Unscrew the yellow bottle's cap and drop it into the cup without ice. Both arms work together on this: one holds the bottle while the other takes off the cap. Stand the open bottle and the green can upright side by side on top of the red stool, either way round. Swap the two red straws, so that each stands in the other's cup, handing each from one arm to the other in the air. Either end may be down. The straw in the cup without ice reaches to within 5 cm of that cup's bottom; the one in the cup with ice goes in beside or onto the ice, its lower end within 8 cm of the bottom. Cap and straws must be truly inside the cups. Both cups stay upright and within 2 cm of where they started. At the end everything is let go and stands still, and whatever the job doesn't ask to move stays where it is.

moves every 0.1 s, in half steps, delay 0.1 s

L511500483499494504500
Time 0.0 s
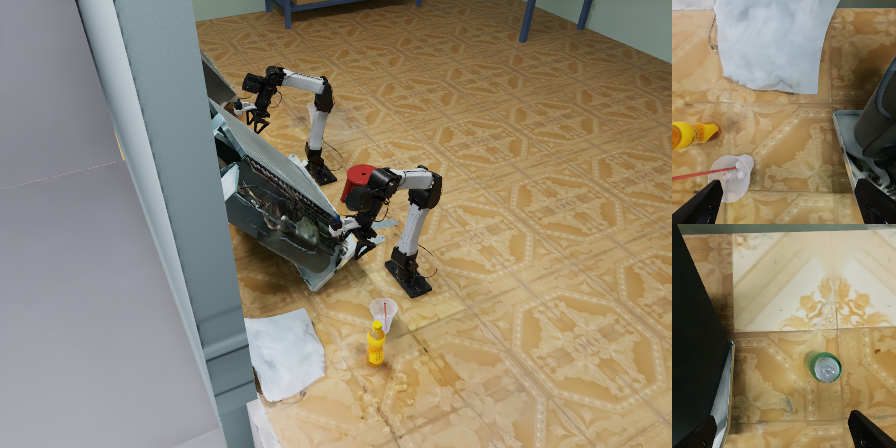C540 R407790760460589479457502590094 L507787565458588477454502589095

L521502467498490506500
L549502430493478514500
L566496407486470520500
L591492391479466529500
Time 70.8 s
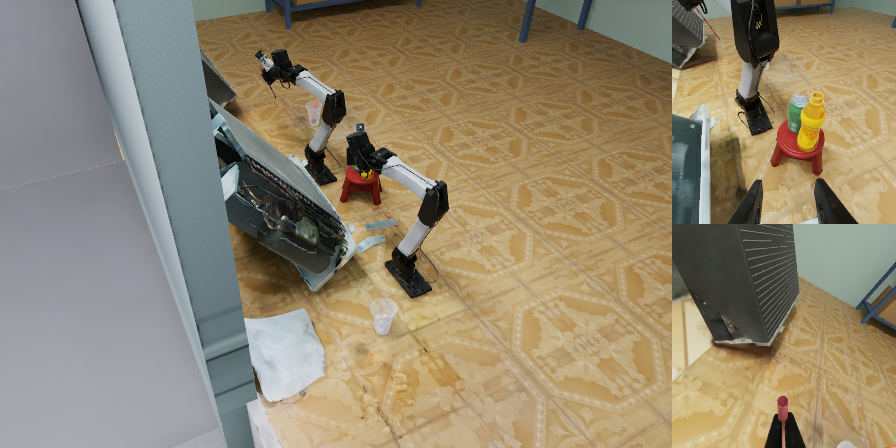C540 R412760841437529572562462569004 L518769684493535593600499508038

R506476321483440494500
R514480322484438492500
R526482324484434490500
R535484323484430490500
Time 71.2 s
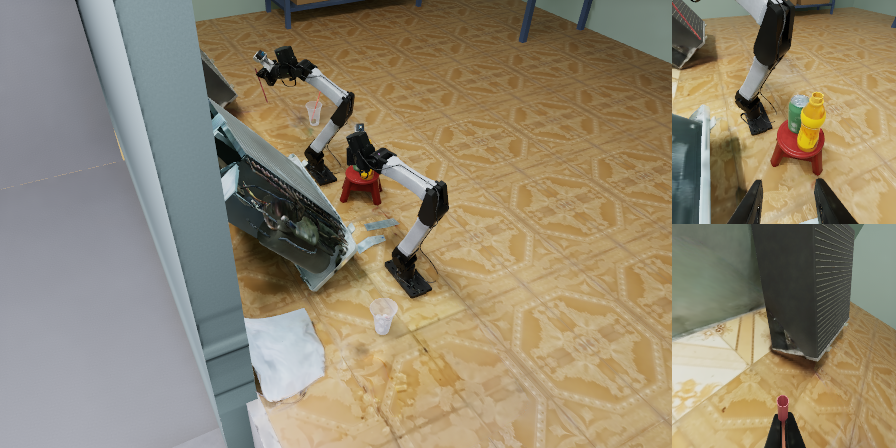C540 R411751811416531545534466588004 L518769684493535593600499508038

R548490328485426488500
R557494331486424486500
R566498341486422486500
R570504349488420485500
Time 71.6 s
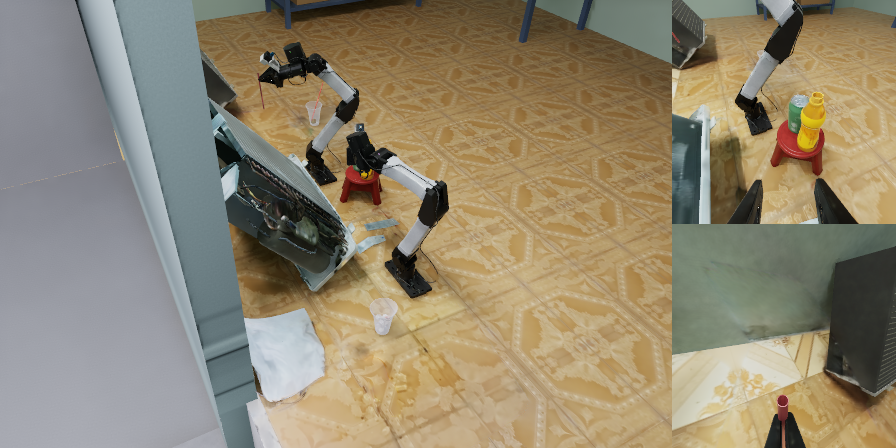C540 R417743782405532503493471596004 L518769684493535593600499508038

R575510364489422483500
R580512367491422484500
R584514375492422482500
R588518381494422483500
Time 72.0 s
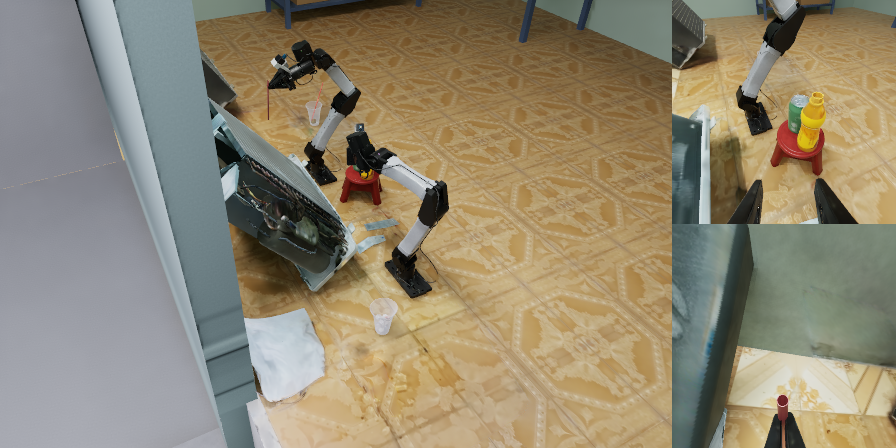C540 R430741757416534457448477582004 L518769684493535593600499508038

R590518392495424483500
R598518395495424485500
R607518400497422486500
R610522402497422486500
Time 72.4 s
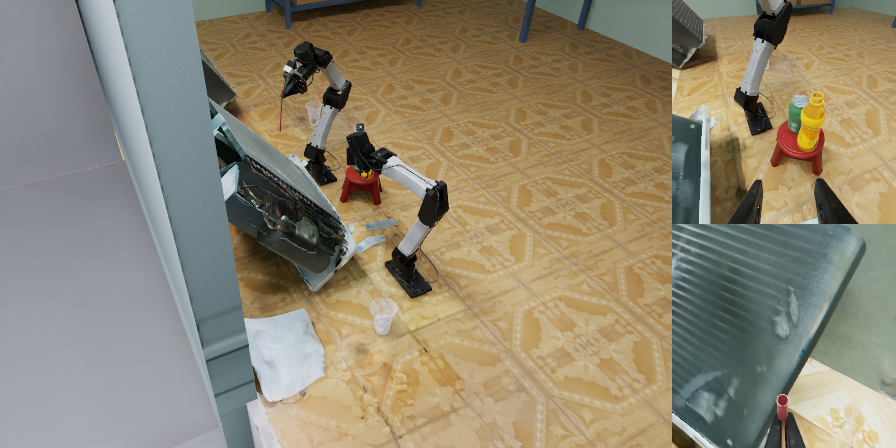C540 R446743739447537424415484551004 L518769684493535593600499508038

R613522405497422486500
R618522403496420488500
R630520400494418487500
R641522398494416487500
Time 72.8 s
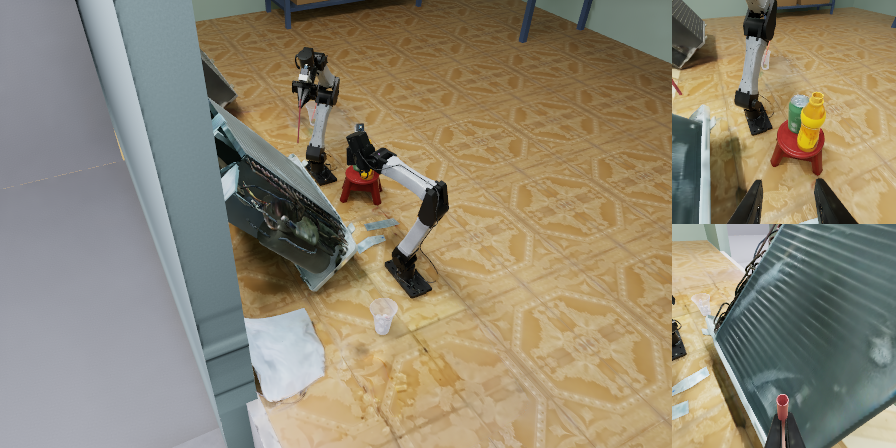C540 R465747725487539409401490510004 L518769684493535593600499508038

R650524397493416489500
R652524398493416489500
R654526399493420491500
R654526399490422492500
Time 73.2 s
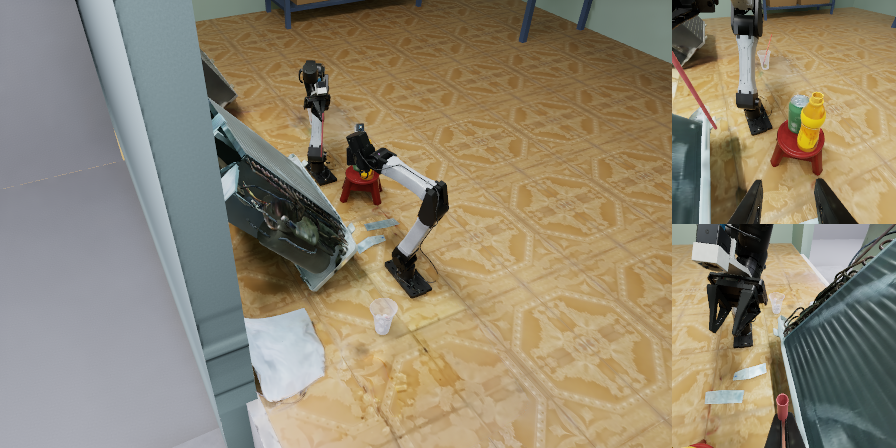C540 R488753709530541414406498466004 L518769684493535593600499508038

R652526411490428492500
R643524422490434492500
R614510450488448493500
R588500470485460495500
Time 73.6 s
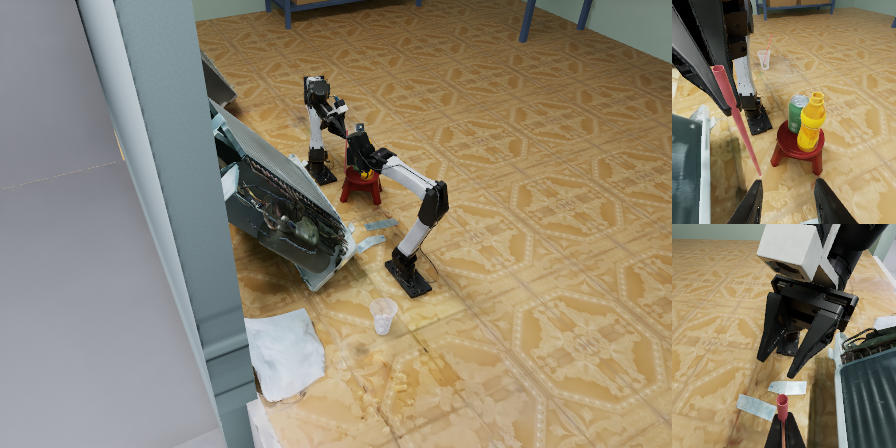C540 R510762692560541431424504435004 L518769684493535593600499508038

R552488491486476497500
R530484500488486498500
R518488504492490499500
R511492504494494500500
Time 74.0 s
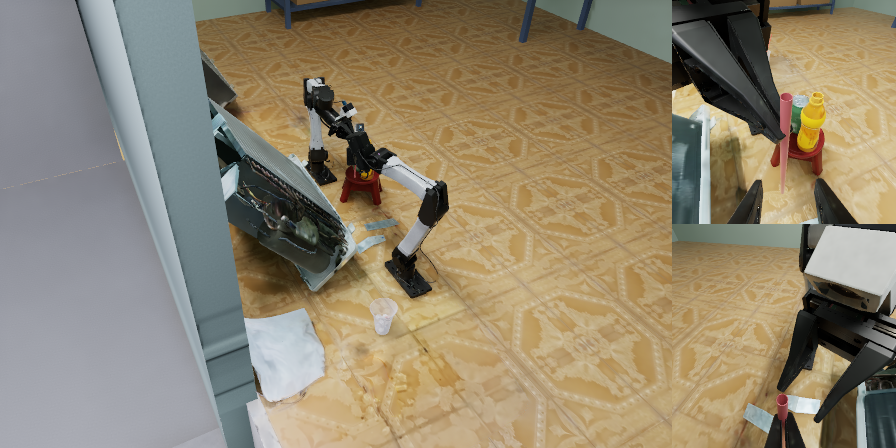C540 R518762689568537437432503427004 L518769684493535593600499508038

R511494504496494501500
R509494503496496501500
R509496503
R506496502
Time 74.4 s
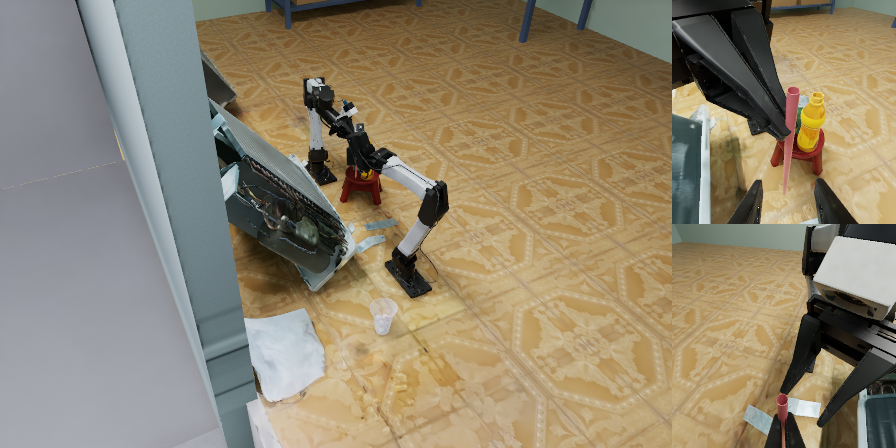C540 R519761690569536438433502426004 L518769684493535593600499508038

hold
hold
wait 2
L499506515500500500495
L499512527500500500495
